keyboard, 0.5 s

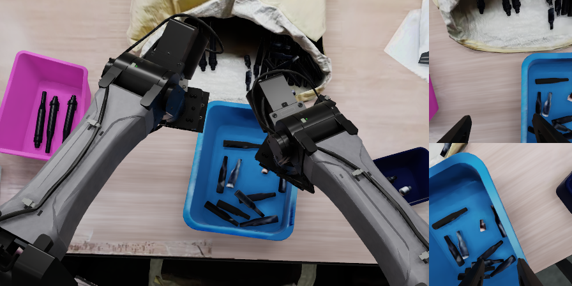R 136 684 233, 15 97 20, 84 -2 -55, 38. L -70 644 320, 2 94 35, 99 3 -15, 71. Camera 812, 0 93 37, 100 0 0

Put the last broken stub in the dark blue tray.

R> a25 f14 w7 i1 e2 l1 L> a102 f14 w10 k3 q2 z20
